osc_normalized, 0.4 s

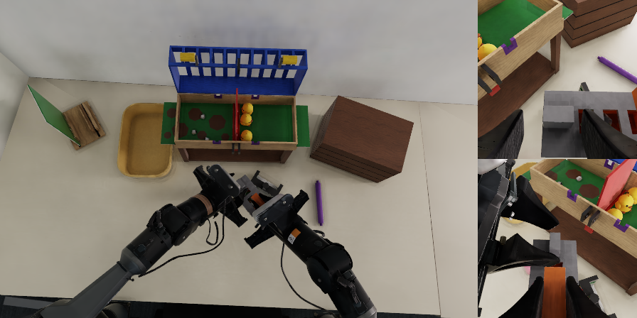R 305 -68 281, 57 53 -63, 68 -73 -1, 16. L 348 -17 246, 51 -53 -67, -73 -69 -1, 43. Camera 195 -3 1002, 28 -2 -96, 5 -100 3

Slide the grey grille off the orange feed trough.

[0.000, 0.000, 0.000, 0.000, 0.000, 0.000, 1.00, -0.002, 0.003, -0.004, 0.001, 0.000, -0.006, 0.11]
